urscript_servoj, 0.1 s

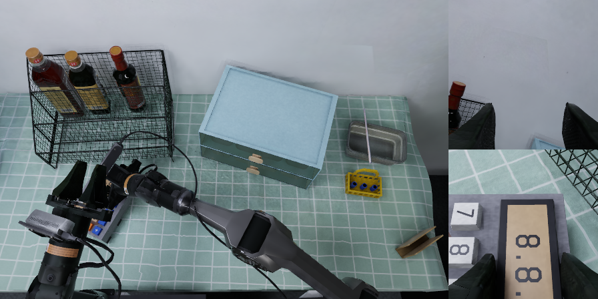R joints 60 147 -128 3 28 -6, 308 297 67, 29 65 -70, 91 -42 -1, 40. L joints -11 28 -15 9 -24 -33, 228 240 360, 94 -23 24, -30 -89 34, 41. Camera -1 1 937, 43 -1 -90, 0 -100 1
servoj([1.0524, 2.5674, -2.2264, 0.0491, 0.4808, -0.1012]) # right
rq_move(152) # right
servoj([-0.1909, 0.4826, -0.2610, 0.1588, -0.4228, -0.5705]) # left
rq_move(149) # left

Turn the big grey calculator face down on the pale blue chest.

servoj([1.0527, 2.5364, -2.2248, 0.0444, 0.4649, -0.0882]) # right
rq_move(255) # right
rq_move(148) # left
